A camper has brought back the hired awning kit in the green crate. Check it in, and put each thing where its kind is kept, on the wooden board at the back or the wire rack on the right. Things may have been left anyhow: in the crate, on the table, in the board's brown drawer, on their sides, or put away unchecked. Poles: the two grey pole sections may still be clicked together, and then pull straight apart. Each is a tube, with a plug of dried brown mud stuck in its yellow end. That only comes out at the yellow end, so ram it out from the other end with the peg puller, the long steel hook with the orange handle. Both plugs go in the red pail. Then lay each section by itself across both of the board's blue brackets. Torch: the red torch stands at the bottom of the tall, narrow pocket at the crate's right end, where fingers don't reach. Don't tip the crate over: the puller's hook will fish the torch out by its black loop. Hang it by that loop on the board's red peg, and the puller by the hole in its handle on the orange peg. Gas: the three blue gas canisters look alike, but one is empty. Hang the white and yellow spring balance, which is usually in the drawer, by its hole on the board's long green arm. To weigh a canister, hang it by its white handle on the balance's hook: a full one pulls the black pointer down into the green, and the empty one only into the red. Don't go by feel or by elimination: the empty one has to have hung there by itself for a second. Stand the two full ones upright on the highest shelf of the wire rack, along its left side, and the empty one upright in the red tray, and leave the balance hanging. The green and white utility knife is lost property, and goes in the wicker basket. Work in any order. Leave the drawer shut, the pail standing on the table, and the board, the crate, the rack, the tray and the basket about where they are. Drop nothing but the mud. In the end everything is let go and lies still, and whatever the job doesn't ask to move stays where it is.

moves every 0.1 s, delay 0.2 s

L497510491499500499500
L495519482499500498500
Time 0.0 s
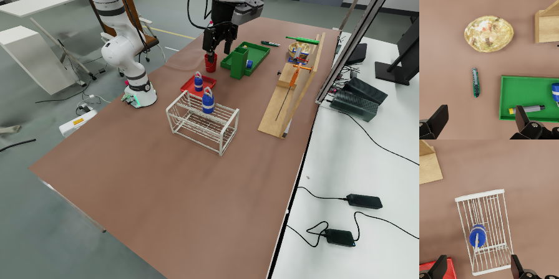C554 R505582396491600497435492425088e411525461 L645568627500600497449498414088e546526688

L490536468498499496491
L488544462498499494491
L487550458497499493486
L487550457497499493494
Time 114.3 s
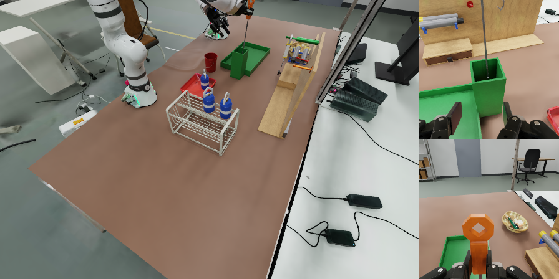C554 R554591533560542568576499434023e407524473 L527628558557559443430500429058e518523690

R501516500
R501509500
R502503500
R501498500
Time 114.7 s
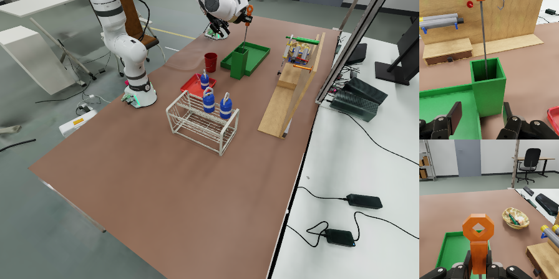C554 R554599533560542568576499434023e410524476 L527628558557559443430500429058e518523690

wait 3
R497500503
R494500505
R491500507
R491500507
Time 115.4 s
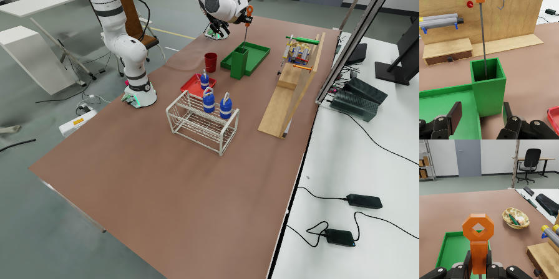C554 R554598533560542569576499435023e410524476 L527628558557559443430500429058e518523690

R495500504
R498501501
R500496500
R500491500
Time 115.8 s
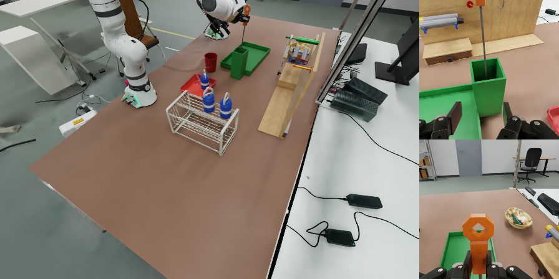C554 R551598536559542569576499435023e408524474 L527628558557559443430500429058e518523690

R500485500
R500484500
R500472500
R501461500
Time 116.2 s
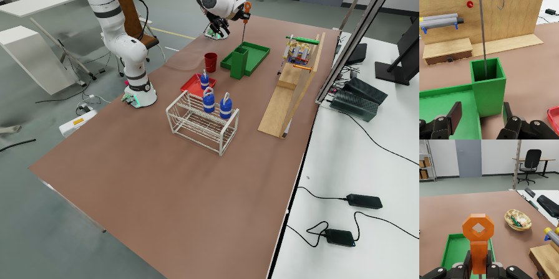C554 R551593535560542569576499435023e406523472 L527628558557559443430500429058e518523690

R501452500
R500456499
R501458499
R501456499
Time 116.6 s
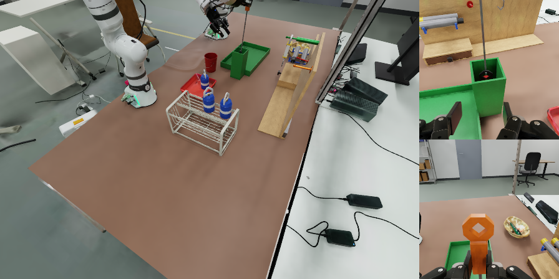C554 R551578535560541569576499435022e403523468 L527628558557559443430500429058e518523690

R501456500
R501456500
R501461500
R500467500
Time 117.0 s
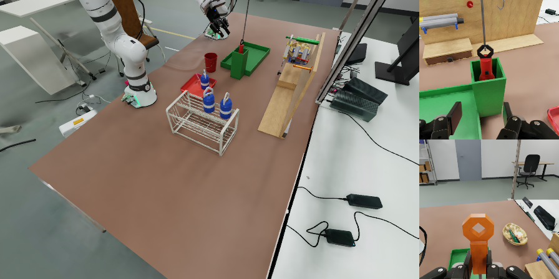C554 R552559535560541569576499435022e400523465 L527628558557559443430500429058e518523690

R500477500
R500481501
R500490501
R500497500
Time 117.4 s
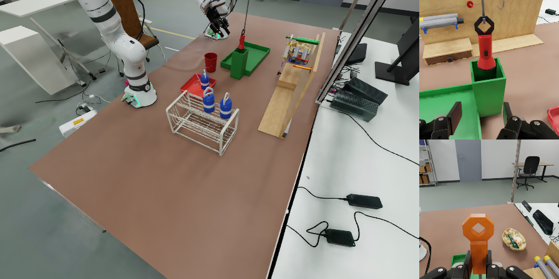C554 R552546535560542569576499435022e398523465 L527628558557559443430500429058e518523690

hold
hold
hold
hold
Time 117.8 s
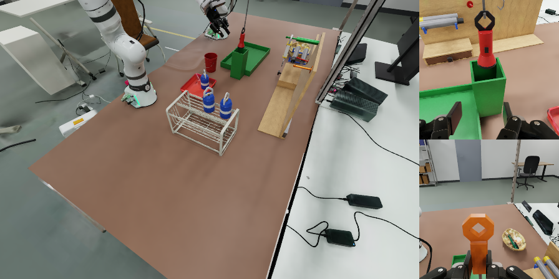C554 R552545535560542568576499435022e398523465 L527628558557559443430500429058e519523689

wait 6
L507495493499498499500
L515490485499497499500
L525482471498494498500
L532479463498493497500
L533481462498493496500
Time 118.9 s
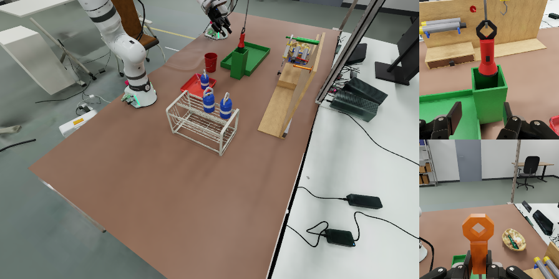C554 R552545535560542568576499435022e398523465 L531625554560558445432499426058e520524687

L530486466498495497500
L526498475498497498500
L522506480
L517512487
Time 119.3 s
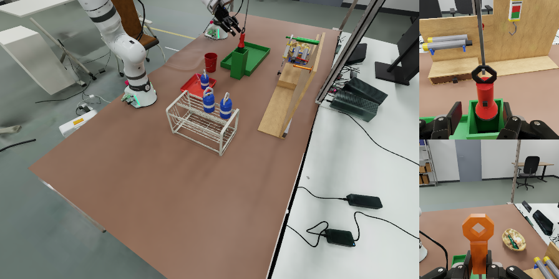C554 R552545535560542568576499435022e398523465 L546618538568553449440500420058e524527675

L512508489
L505502494
L501500498
hold
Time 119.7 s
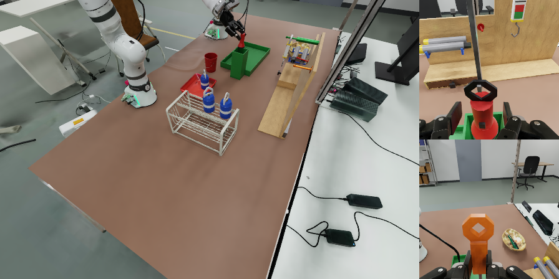C554 R552545535560542568576499435022e398523465 L551622534568553449440500420058e527528670

hold
L499498500500500500460
L499498501500500500460
L499498501500501501460
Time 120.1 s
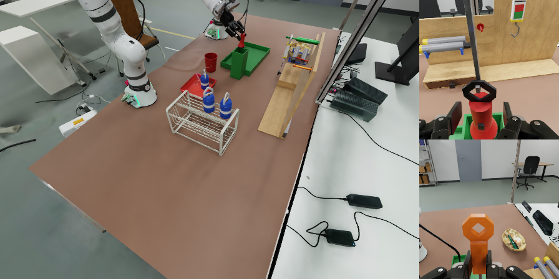C554 R552545535560542568576499435022e398523465 L551622534568553449440500420057e527528670

L500499501500501501460
L501500501500500501463
L501501500501500500472
L501501500501500500473
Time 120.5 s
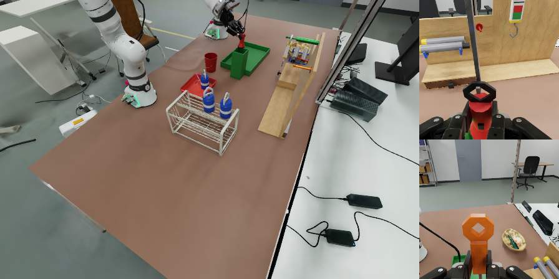C554 R552545535560542568576499435022e398523465 L551621534567554448439499421027e527528670

L501501499500500500473
R500502500 L501501499500500500473
R500505501
R500507501
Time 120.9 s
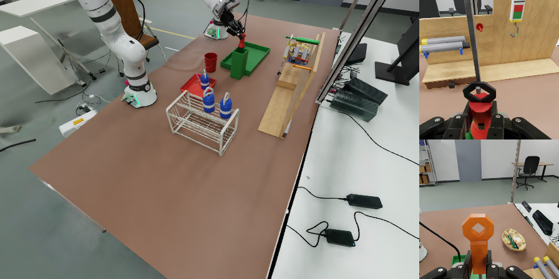C554 R552545535560542568576499435022e398523465 L551622534567554449439499421027e527528670

R500508501
R499505500
R499502500
R503501497
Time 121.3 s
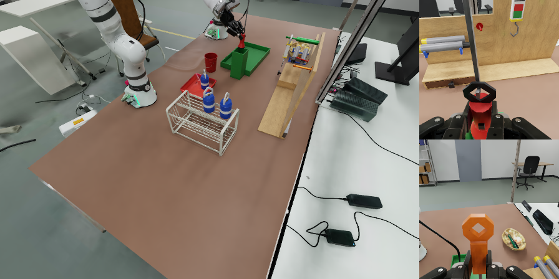C554 R552547535560542568576499434022e399523465 L551622534567554449439500420027e527528670

R506501494
R509501493
R509501494
R505501497
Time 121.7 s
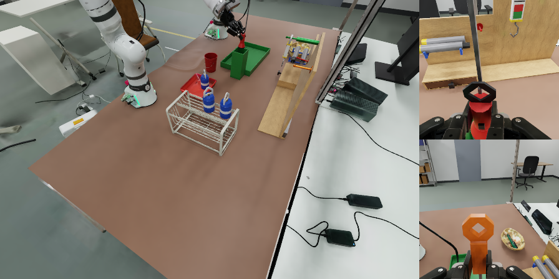C554 R554547533560542568575499434022e399523466 L552622534567554449439500421027e527528670

hold
hold
hold
R500489500
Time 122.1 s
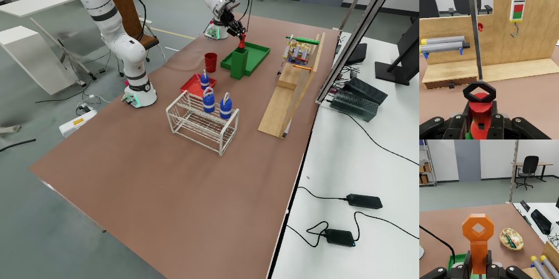C554 R555547532560542568576499434022e401523467 L552622534567554449439500421027e527528670

R501477499
R504478486500503500490
R506490473500507501490
R508516458500511501490 L509502494
R508529451499514500490 L519505488500498500490
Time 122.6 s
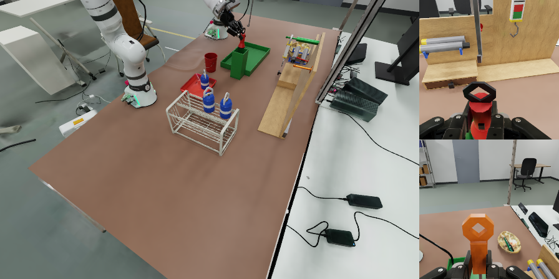C554 R557540526563541566572499431022e400523466 L552622534567554449439500421027e528529669

R509540446499515500490 L536510476500496501490
R508536449500515499490 L544513469501496501490
R509533449500514499490 L550513465501496500490
R509535448500515499490 L550513465500496500490
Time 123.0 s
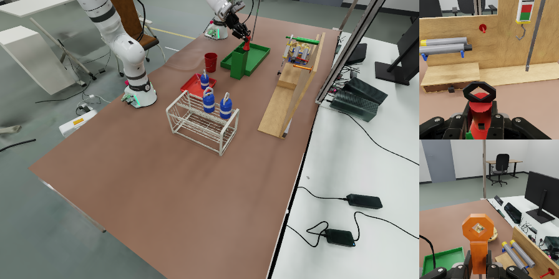C554 R561552507574542552558499419022e398523463 L562624528569554451443499418027e531532664

R509534448500514500490 L550513464500496500490
R510535449499515500490 L550513464501497500490
R511534450499515500490 L551512464501496500490
R511534449499515499490 L551513464500496501490
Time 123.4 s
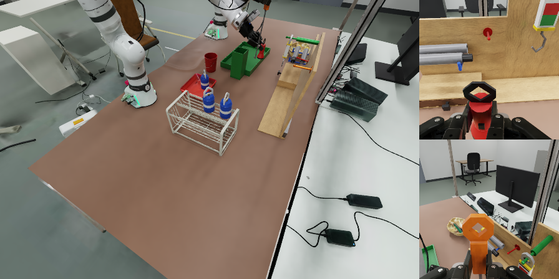C554 R565569482585542533536499407022e400523463 L586631512572554456448500414027e541544648

R512534449500514499490 L548513465501496501490
R513533447500514499490 L546512467501496500490
R513533448499514499490 L538509473501497500490
R512533448499515499490 L530507477500497500490
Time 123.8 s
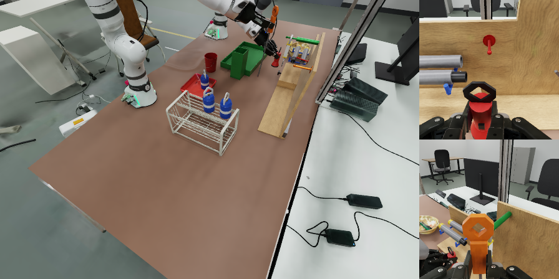C554 R568582462589542516518499402022e407524467 L605636500574555461453500412027e549558638

R512533448500515499490 L521505484
R512533447500515499490 L515503488
R512533449499514499490 L505502495
R511531452499513499490e537519516 L501500498
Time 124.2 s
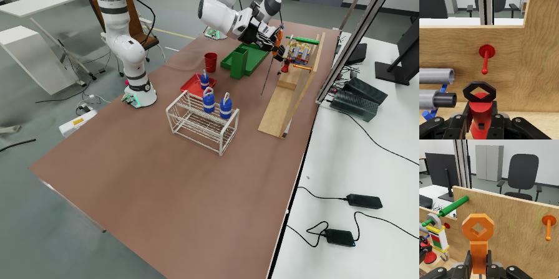C554 R573598437591542493493499400022e422528477 L617639492575555463456500410027e552572631

R510525461499511499490e531518511
R508520466500510499490
R506512478500507500490
R504510485499504500490
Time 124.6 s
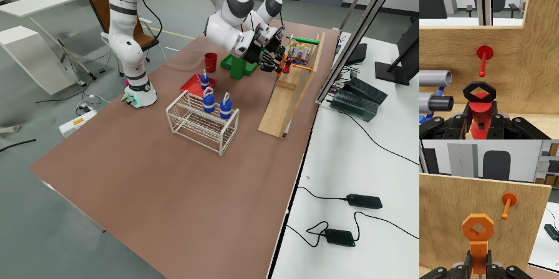C554 R576609419589541477476498403022e434535483 L617639491575555463456500410027e553574630

R502503492
R500501496
hold
hold
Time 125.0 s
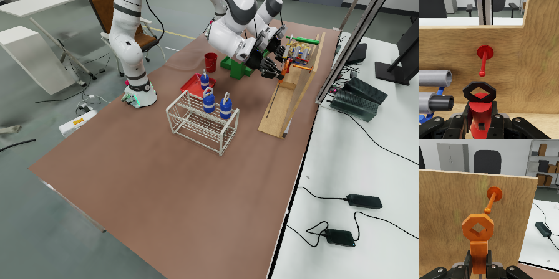C554 R577612415588540474473497404022e439538485 L618639491575555463456500410027e553574630

R502498498 L502500499
R504497497 L505500498500499501490
R505497496501501501490 L506500497
R505499495 L506501496
R506499495 L505501497
R506500495 L505501497
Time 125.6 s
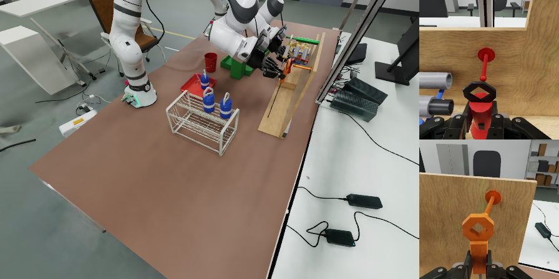C554 R578611415588541474472498404022e439538484 L619639491575555464457500410027e553576629

R506501496 L505501497
R507500497 L505502496
R506500496 L505502496
R506501496 L505501497
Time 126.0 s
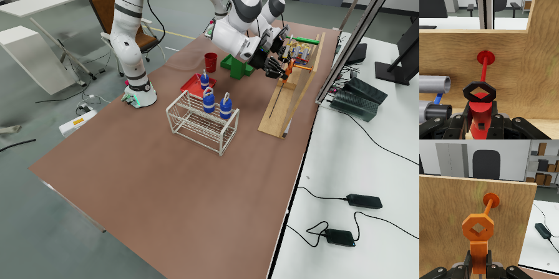C554 R581610413587541474472498404022e441540483 L621639489575555464457500410027e553578628

R506501496 L506501497
R507501496 L505501497
R507501496 L505502496
R507501496 L505502496
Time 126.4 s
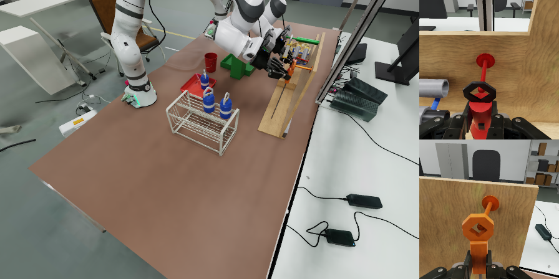C554 R583610412587541474472498404022e443541483 L624640488575555464457500410027e554581628

R506501496 L506501497
R506501496 L506501497
R506501496 L505501497
R507501496 L505502497
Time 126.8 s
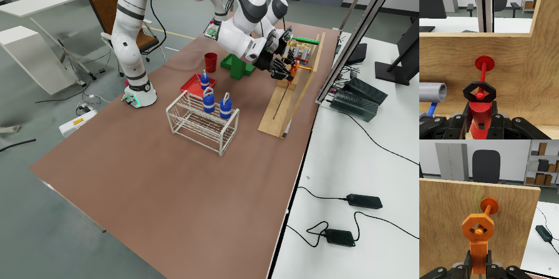C554 R586610411587541474472498404022e445543482 L626640487575555464457500410027e554585627

R506502496 L506502497
R506504496 L506501496
R504504497 L505501497
R503502498 L503504498
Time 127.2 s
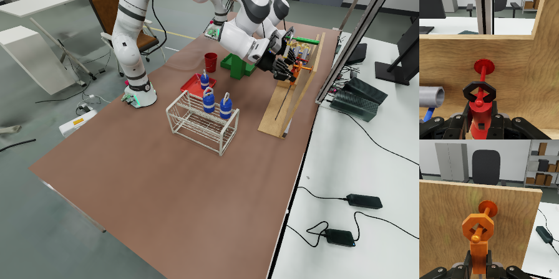C554 R588611409587541474472498404022e447544482 L628640486575555464457499410027e555589626

L502506499
L502505499
L501503499
hold
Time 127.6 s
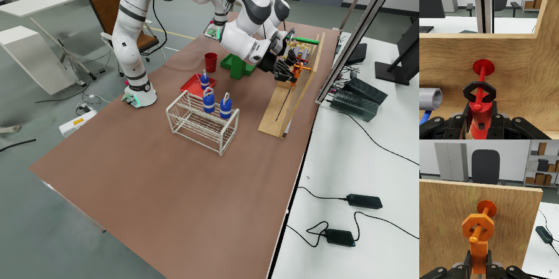C554 R589611409587541474472498404022e448545481 L629642485575555464457499410027e554593625

hold
hold
R500501500500500500514 L500501501500500500515
R499501500500500500513 L500501501500500500515
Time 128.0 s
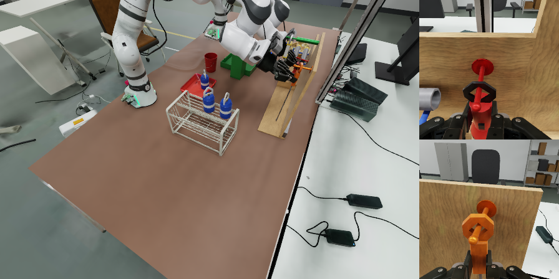C554 R589611409587541474472498404022e448545481 L629642485575555464457499410027e554594625

R499501500500500500513 L499500501500500500515
R498500500500500500507 L499499500500500500508
R490495503 L492493503
R482491505 L486489507
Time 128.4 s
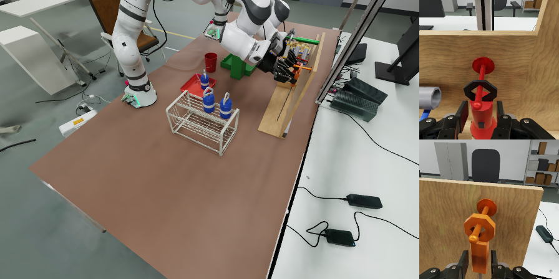C554 R589612409587541474472498404035e447544482 L629642485575556464457499410042e554591626

R471486509 L477481512
R466484509 L473479515
R467486509 L474483514
R472488508 L478485512
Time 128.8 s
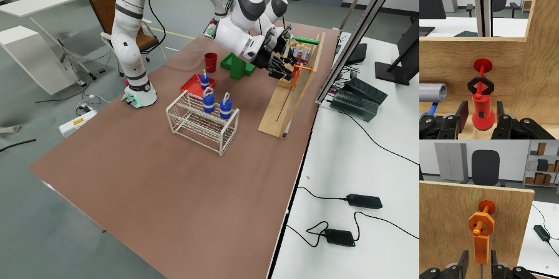C554 R581608411587541473472498404035e441540482 L622637488575556464457499410042e554581628

R480492506 L486490509
R485495504 L490493507
R492498502 L496497504
R496500501 L499499501
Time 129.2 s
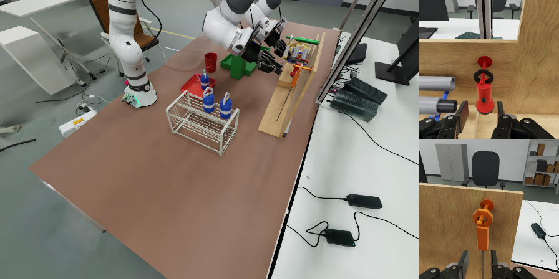C554 R571603414587541474472498404035e431532480 L614631492575556464457500410042e551569632

hold
hold
hold
hold
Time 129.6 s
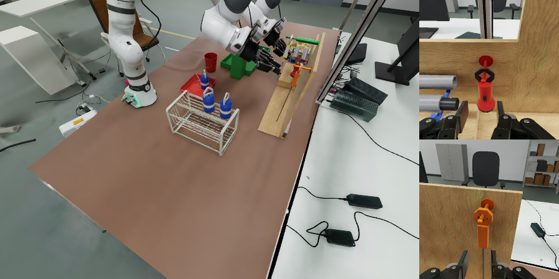C554 R570603414587541474472498404035e429532480 L613631493575556464457500410042e551567632

hold
hold
hold
hold
hold
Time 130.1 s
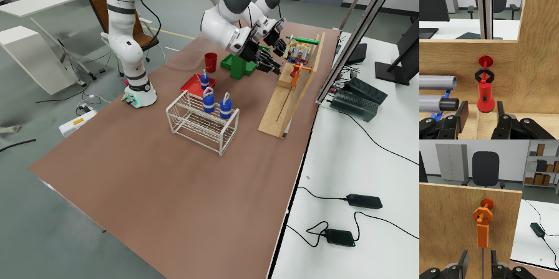C554 R570603414587541474472498404035e429532480 L613631493575556464457500410042e551567632

hold
hold
hold
hold
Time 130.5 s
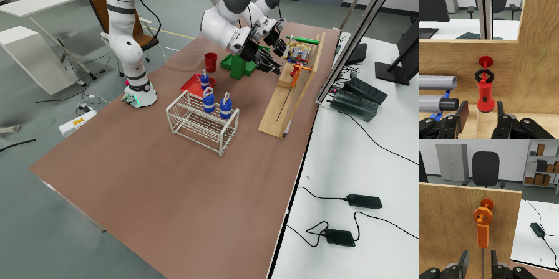C554 R570603414587541474472498404035e429532480 L613631493575556464457500410042e551567632

hold
hold
hold
hold
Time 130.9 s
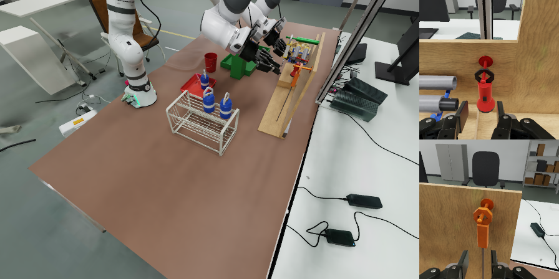C554 R570603414587541474472498404035e429532480 L613631493575556464457500410042e551567632

done
